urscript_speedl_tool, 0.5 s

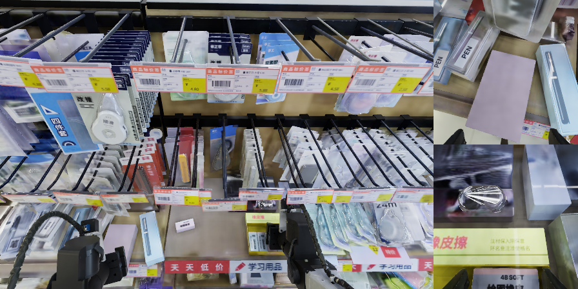R 211 698 347, 0 64 77, 100 0 0, 65. L -270 618 225, -18 71 68, 97 0 26, 73. Camera 737, 1 70 72, 100 -2 0

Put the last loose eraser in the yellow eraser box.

speedl(in_tool([0.022, 0.006, -0.028, -0.10, 0.02, 0.08]), a=5) # right
rq_move(78) # right
speedl(in_tool([-0.001, 0.000, 0.000, 0.00, 0.00, 0.00]), a=5) # left
rq_move(53) # left
